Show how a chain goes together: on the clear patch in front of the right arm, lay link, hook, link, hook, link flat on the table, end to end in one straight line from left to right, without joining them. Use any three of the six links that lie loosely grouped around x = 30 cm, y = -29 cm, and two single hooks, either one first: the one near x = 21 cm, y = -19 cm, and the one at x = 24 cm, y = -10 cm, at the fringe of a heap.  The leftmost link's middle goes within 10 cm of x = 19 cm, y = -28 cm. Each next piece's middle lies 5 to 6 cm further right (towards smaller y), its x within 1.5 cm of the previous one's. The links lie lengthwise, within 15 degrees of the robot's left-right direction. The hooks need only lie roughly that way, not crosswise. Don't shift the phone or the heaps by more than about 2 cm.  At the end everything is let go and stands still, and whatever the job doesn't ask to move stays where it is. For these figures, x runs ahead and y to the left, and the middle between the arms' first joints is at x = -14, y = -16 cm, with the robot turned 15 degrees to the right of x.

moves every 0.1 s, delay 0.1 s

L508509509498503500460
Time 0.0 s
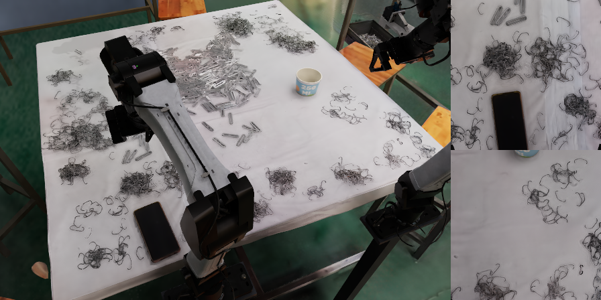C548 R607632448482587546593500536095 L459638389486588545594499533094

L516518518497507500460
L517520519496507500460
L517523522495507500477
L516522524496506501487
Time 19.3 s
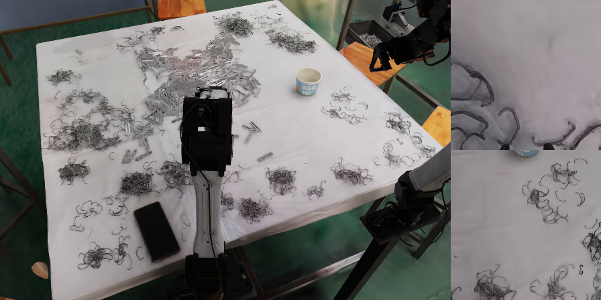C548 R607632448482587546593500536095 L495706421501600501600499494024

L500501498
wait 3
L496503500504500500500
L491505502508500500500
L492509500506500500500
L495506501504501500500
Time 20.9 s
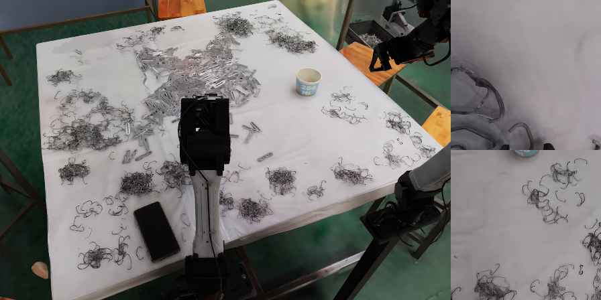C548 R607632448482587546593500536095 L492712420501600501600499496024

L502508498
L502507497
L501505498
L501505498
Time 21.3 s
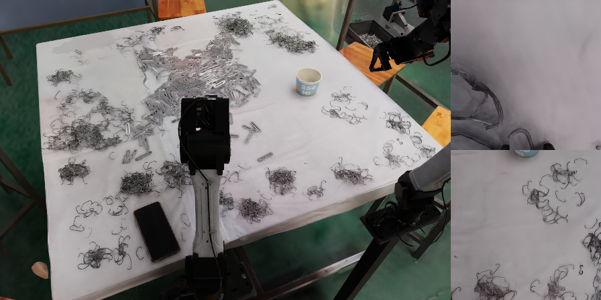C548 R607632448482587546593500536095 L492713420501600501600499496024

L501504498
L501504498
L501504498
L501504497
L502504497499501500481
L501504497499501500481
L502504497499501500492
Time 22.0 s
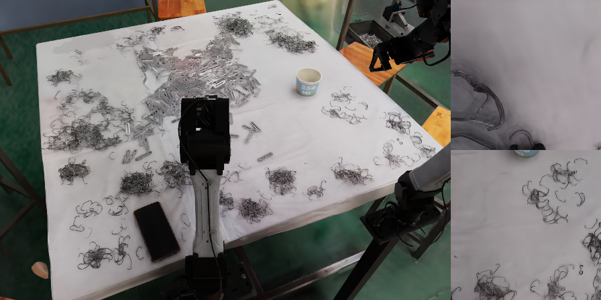C548 R607632448482587546593500536095 L492713420500600501600500496008

L502504497
L502504497
L502504497
L501482498
L500460500500500500500
L509452504500506500500
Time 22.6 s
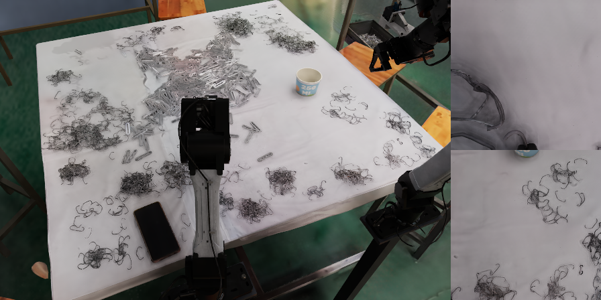C548 R607632448482587546593500536095 L492712420500600500600500496003

L518448511503513499500
L530457513504518499500
L540468512503521499500
L539476511502519500500
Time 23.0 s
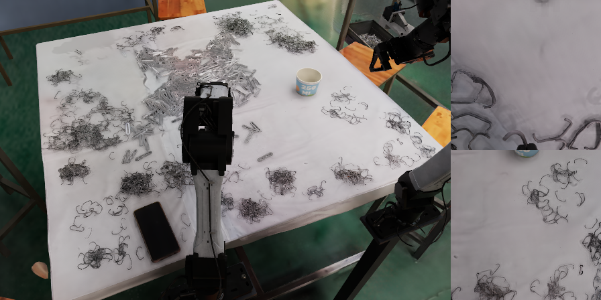C548 R607632448482587546593500536095 L497703423501600501599500485003

L539484513502519500500
L538492514501519500500
L534497512500517500500
L537496513500518500500
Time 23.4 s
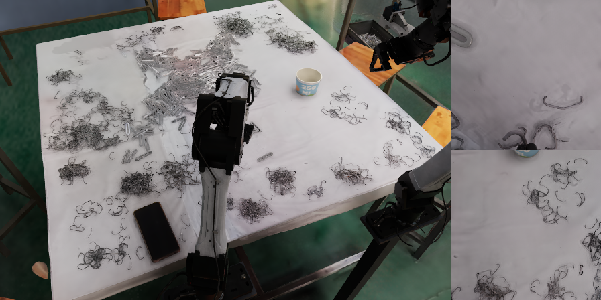C548 R607632448482587546593500536095 L509699428501600504594500466003

L538493515501519500500
L535492515502518499500
L537493514502519499500
L538494514501519500500
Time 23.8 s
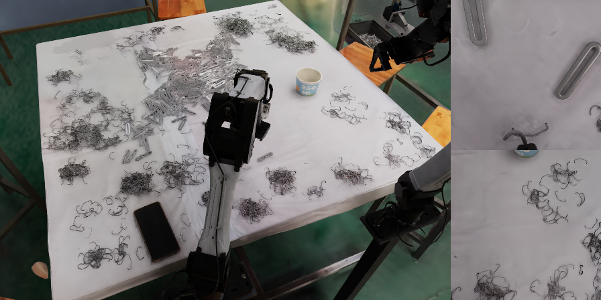C548 R607632448482587546593500536095 L521699433502600505586501450003

L536494514501518500500
L538499513501518500500
L537503510500519500500
L534505511500518500500
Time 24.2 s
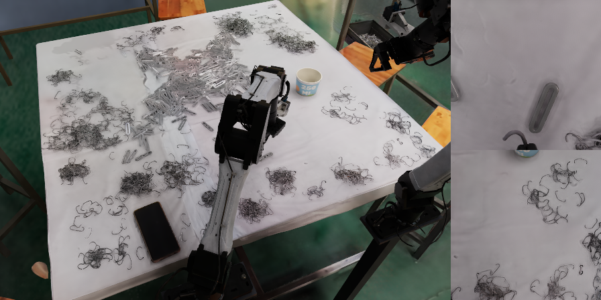C548 R607632448482587546593500536095 L534700439503600506574502433003

L534508510500519500500
L531508508500518500500
L528507507500517500500
L521504504500513500500
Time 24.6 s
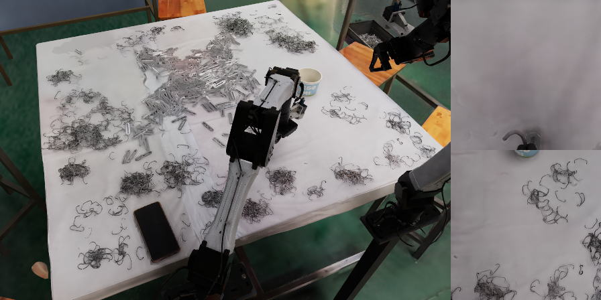C548 R607632448482587546593500536095 L542704443504600506563503423003

L511505499499509500500
L504506495497505501500
L502508495497503501500
L502510495496502501500
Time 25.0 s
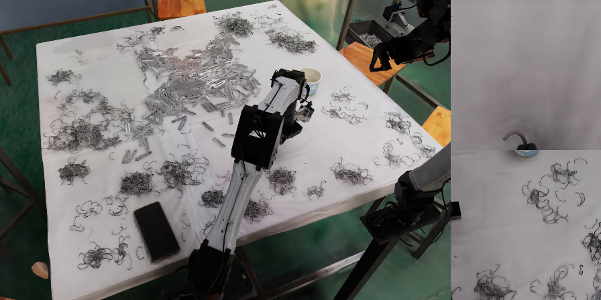C548 R607632448482587546593500536095 L545708443503600505557502418003

L502508496497501500500
L503502498
L503497499
L504496499
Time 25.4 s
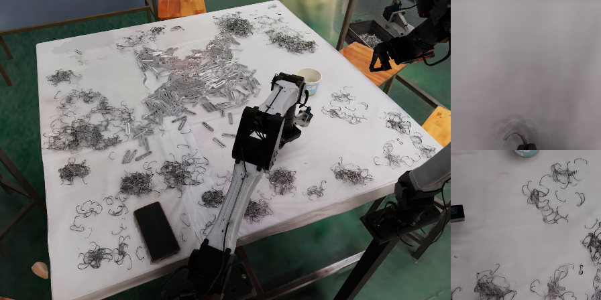C548 R607632448482587546593500536095 L545711442502600502556501417003

L504496499
L504497499
L504497499
L503499499
L503500499499501500500
L502502498
L502504498
L502505497
L501507497498501500500
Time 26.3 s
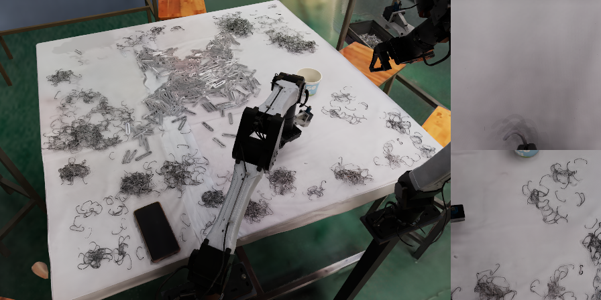C548 R607632448482587546593500536095 L545711442502600502556500417003

L502505498
L502505498
L502504498
L502501499
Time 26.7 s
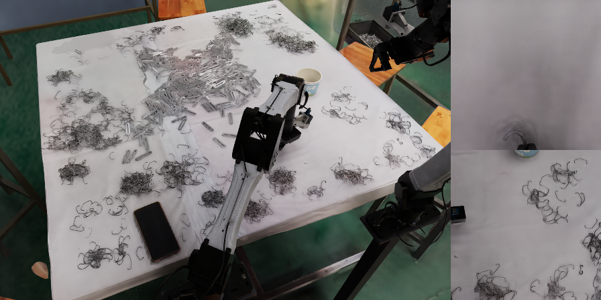C548 R607632448482587546593500536095 L545712442502600501556500417003

L502501499
L502501499
L502501499
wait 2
L501501500500500500510
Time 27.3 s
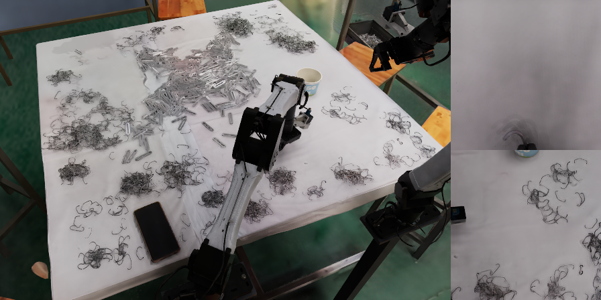C548 R607632448482587546593500536095 L545712442502600501556499417003

L501501500500500500510
L502486503503500499506
L503471506506500497500
L503461508508500497500
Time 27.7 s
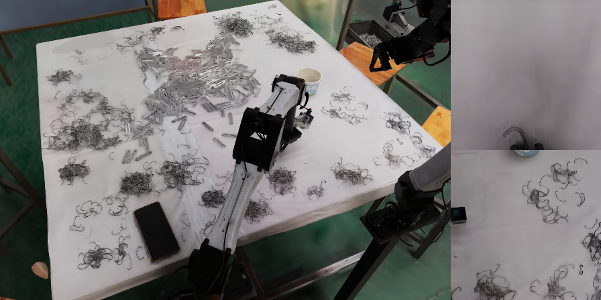C548 R607632448482587546593500536095 L545712441502600500555499417012

R488508501500496499460 L495450503510495496500
R475516502499492499460 L488439498511490496500
R476516502499493499460 L487443497510490496500
R473517504500492499478 L483454498512487496500
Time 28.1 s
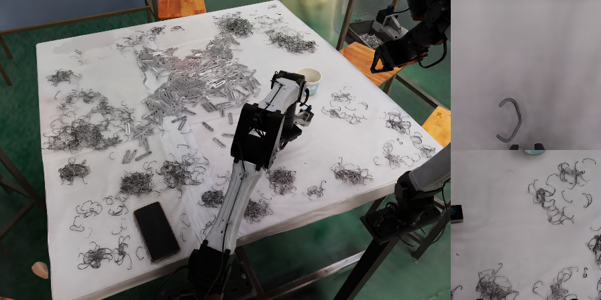C548 R601636447480588542591500542047 L544702438504600504558501418012

R471518507501492499487 L474471495511484496500
R469520507500492498500 L468483491508483498500
R466522508500492498500 L467474496510483497500
R466522509500493498500 L469463500513483496500
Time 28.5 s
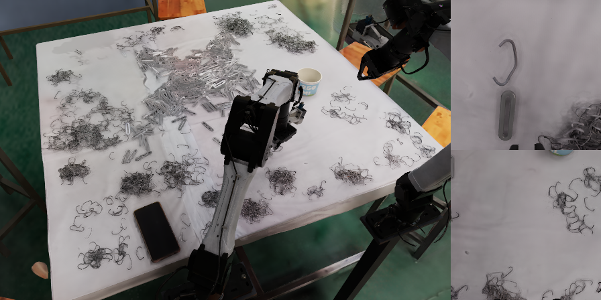C548 R592642448477589539586499551035 L536700432504600505567501426012

R463524508500492499500 L467457496514483496500
R474517508501495499500 L475463499512486497500
R473517508501495500500 L474465497511486498500
R470518508501494499500 L471469495510486498500
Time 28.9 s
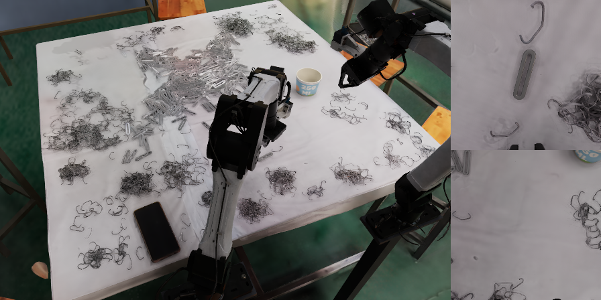C548 R583649449475590536581499558035 L530692429506599513575504434012

R463523507500492499500 L464468487509484499500
R472519505500494499500 L471469492509486499500
R473519505500494499500 L471467493509486499500
R470519506501493499500 L471468490509486499500
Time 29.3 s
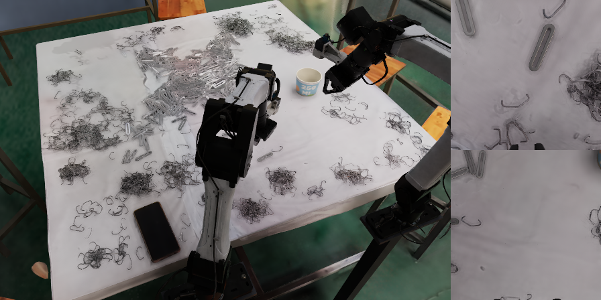C548 R573655451474591533576499565035 L522686425506598517582505443012

R462524506500491499500 L464469484508484499500
R471520505500493499500 L470472489507487499500
R472520504500493499500 L471471489508486499500
R470519504501492499500 L469472486507486499500
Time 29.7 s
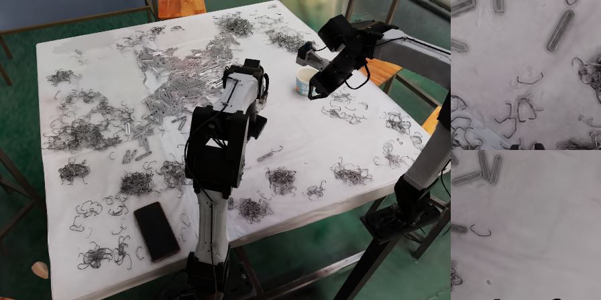C548 R564661452472591530571498571035 L514679421505597522588506453012

R462524504500490499500 L464471480507484499500
R470519504500492499500 L470473485507487499500
R469517505501492500500 L471473484507487499500
R466513506502491501500 L470475482506486499500
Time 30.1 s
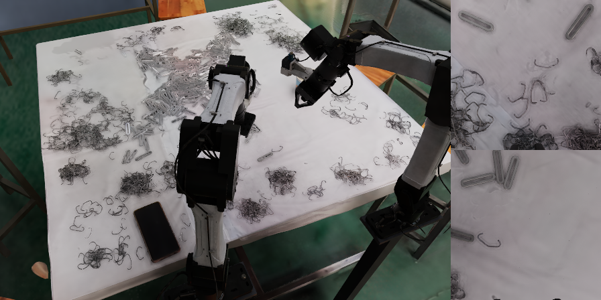C548 R556669453473593525565498576035 L506673417504596527593506463012

R458516506501489501500 L464474478505484499500
R466512505501491501500 L471477483505487500500
R466513504500490501500 L472476482506487500500
R464513503500490501500 L471476480505487500500
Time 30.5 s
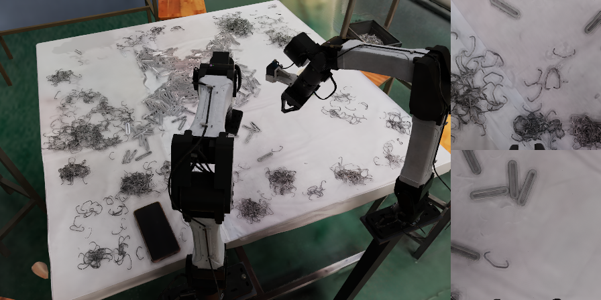C548 R546676454472593522558498581035 L498666413502595531597506475012

R456517504500488501500 L464473477506484499500
R466515501500490501500 L471477481505487500500
R467517500499490500500 L473476481506488499500
R466516501499490500500 L473476480505488499500
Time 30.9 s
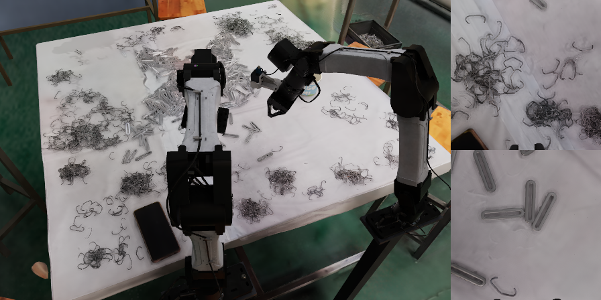C548 R536682456471594519551498586035 L489661407499594533599506487012

R457519502499488501500 L467471478507485499500
R468517498499490500500 L475474483507488499500
R469518496498489500500 L476470484508489499500
R468516498498489500500 L474468483508488499500
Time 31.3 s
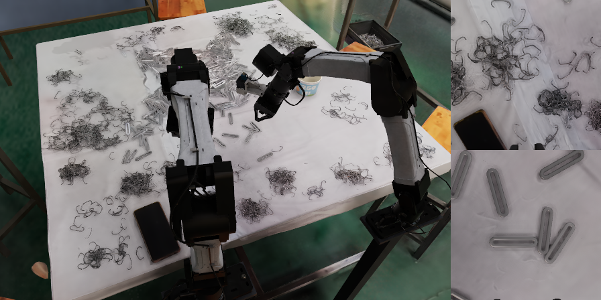C548 R526688457470594516543498590035 L481656402496594535600505498012

R462518500498488500500 L468465479509486499500
R465523496497486498500 L466463476509485500500
R472524492496486496500 L470465477509487500500
R478520491496487496500 L475469479508489500500
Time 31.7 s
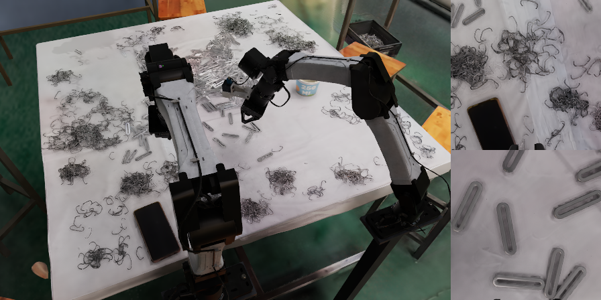C548 R514693460468594514533498594035 L469648397492592539599502515012

R486514491496490497500 L483476484506492500500
R492512491496491497500 L487479486506493500500
R496513491496493498500 L489480488506494501500
R496514491496494498500 L488481489506494501500
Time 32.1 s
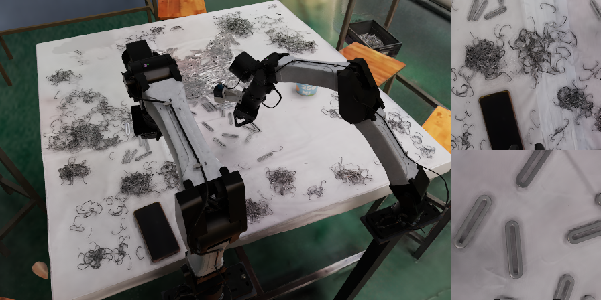C548 R511696460468594511527498596035 L465645393491591539597500523012

R497514491496495498500 L489481491506495502500
R496514492496495498500 L491482492506495502500
R496512493497496498500 L492483493506496502500
R496510493497496499500 L492484493506496502500
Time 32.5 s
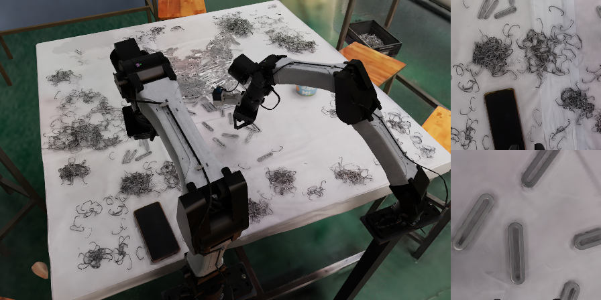C548 R510699460469595509524499597035 L461642391490591540596498528012

R497510492497496499500 L492484493506496503500
R496510492497496499500 L492484494506496503500
R497510493497496499500 L495486495505497503500
R497509493497497499500 L496486496505498503500
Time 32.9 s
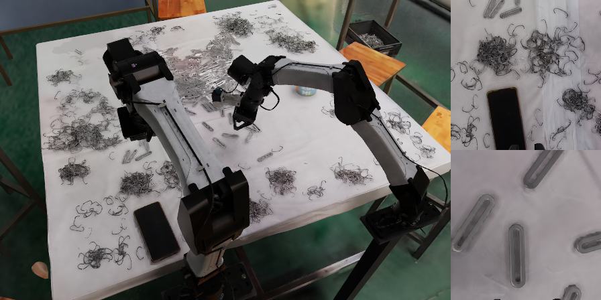C548 R510699460469595508522499597035 L460641390489591541595498531012

R497507493497497499500 L498488497505498503500
R497505493497498499500 L497489497505498503500
R497506493497498499500 L497489498505498503500
R498506493497498499500 L497489498505498503500
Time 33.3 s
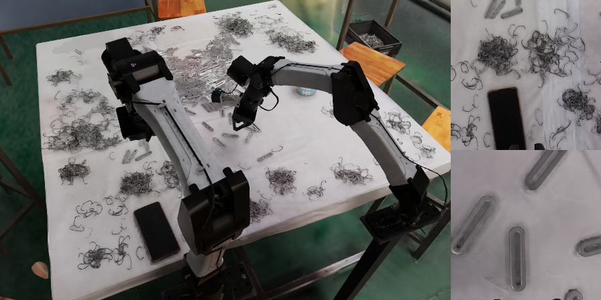C548 R509700460469595507521499598035 L459640389489590541595497532012

R500505493 L498489498504499503500
R500502496 L498491500504499503500
L498494501503499502500
L498498501
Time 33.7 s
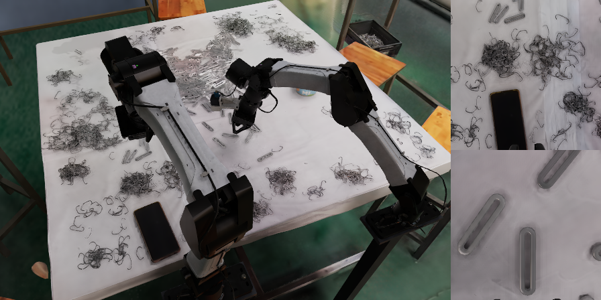C548 R509702458470595505520502598035 L459637389486588545595499532012

L498501501
L499501501
L499502501
L500502500
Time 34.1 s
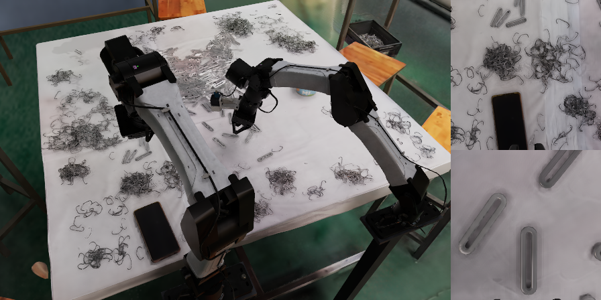C548 R509702458470595505520502598035 L459637389485588545594499533012

L500502500
L500502500
L500502500
L500502500
L500502500
L500502500
L500502500
L500502500
L500502500
L500502500
L500502500
R490503504502500503500
R481506507504500505500
R480506507504500505500
R487513503502500502500
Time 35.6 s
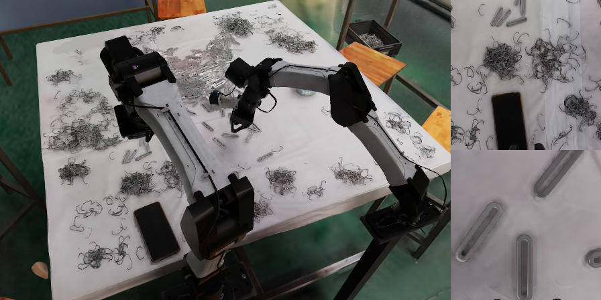C548 R506702460466594507520500598035 L459637389485588545594499533012

R494517499500501499500
R497514498
R499515498499501498500
R499514498
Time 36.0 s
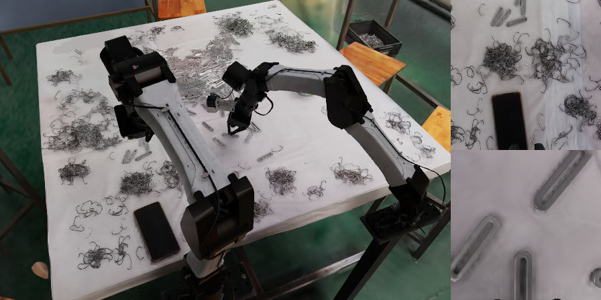C548 R505705460467594506519500598035 L459637389485588545594499533012

R499514499499501498500
R499514498
R500515498
R501513497499501498500
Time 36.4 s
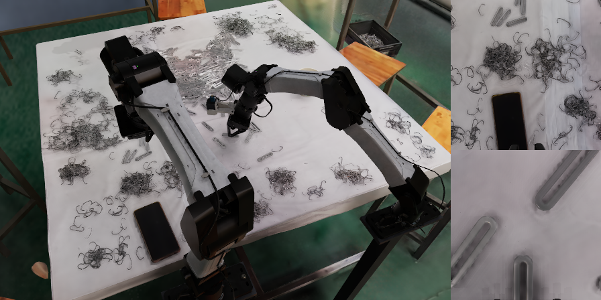C548 R505708460468595506519501598035 L459637389485588545594499533012

R501513497
R501515497
R501517497
R502516497499501497500
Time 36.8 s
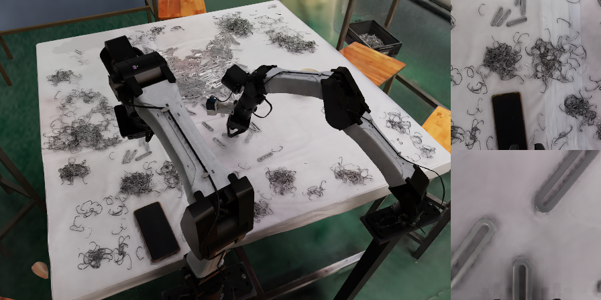C548 R505708460468594506519500598035 L459637389485588545594499533012

R502514496
R502512496
R502510497
R502509497
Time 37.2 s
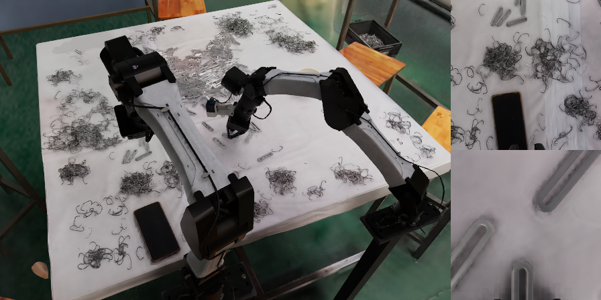C548 R505710460468595506519501598035 L459637389485588545594499533012

R502509497
R502508497
R502507498
R502507498
R502507498500500499495
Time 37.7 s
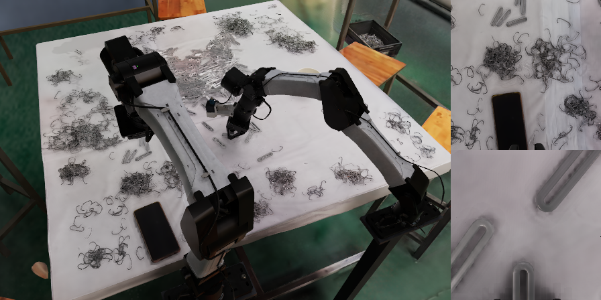C548 R505710460468595506520501598035 L459637389485588545594499533012

R502507498500500499495
R502507498500500498490
R503507499500500498490
R503507499500500498490
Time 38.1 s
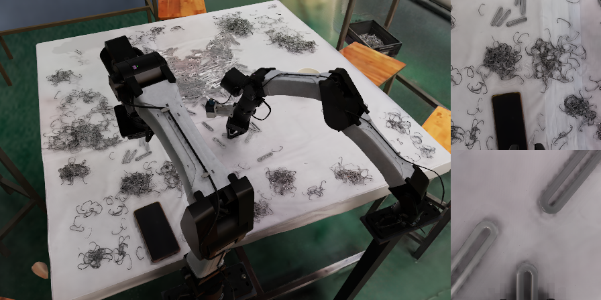C548 R504710459468595505520501598023 L459637389485588545594499533012

R504507501500500498490
R504507501500500499490
R504507502500501498494
R505507502
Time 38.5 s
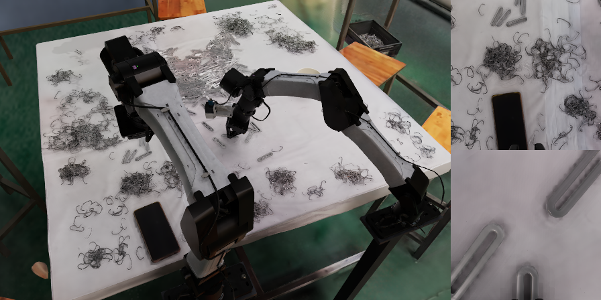C548 R504710458468594505519502598013 L459637389485588545594499533012

R505506502
R505507502
R502484505502501502495
R498460508505501506505
R507451506505494506500
R517441505505488505500
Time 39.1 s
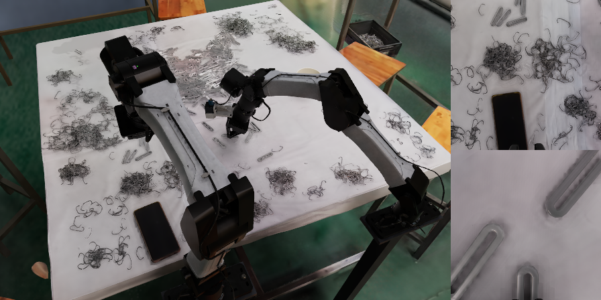C548 R504710458468595505519501598012 L459637389485588545594499533012

R529441502505483505500
R538446501504480506500
R538457499503481505500
R536466498503480505500
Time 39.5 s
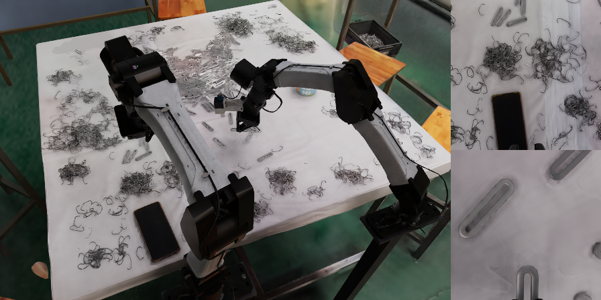C548 R513702458468595503506498600013 L459637389485588545594499533012

R535471495503478506500
R531472493502479506500
R531469495503478507500
R532467497504478508500
